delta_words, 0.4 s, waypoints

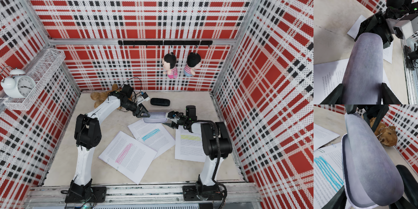R 66 795 524, -89 31 33, 21 -35 91, 60. L -52 740 528, 83 55 -10, 22 -49 -84, 58. Camera 899, 1 78 63, 100 -1 0

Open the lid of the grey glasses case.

R right 3 away 2 cw 1 close 41 L down 1 near 2 tipaway 0 open 22
